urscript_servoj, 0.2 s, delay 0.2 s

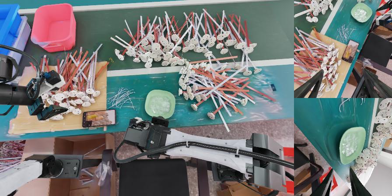R joints 76 118 90 -63 38 0, 192 -49 77, 59 -15 -79, 77 -17 61, 35. L joints -1 71 73 -76 27 55, 238 321 218, 25 -46 -85, -86 -50 1, 91. Camera 49 3 708, 37 1 -93, 2 -100 0
servoj([1.3285, 2.0601, 1.5726, -1.0972, 0.6661, -0.0080]) # right
rq_move(159) # right
servoj([-0.0189, 1.2319, 1.2789, -1.3283, 0.4730, 0.9579]) # left
rq_move(3) # left

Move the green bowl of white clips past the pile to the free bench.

servoj([1.3402, 2.0983, 1.5993, -1.0690, 0.6955, -0.0371]) # right
rq_move(160) # right
servoj([-0.0189, 1.2330, 1.2800, -1.3286, 0.4730, 0.9582]) # left
rq_move(0) # left
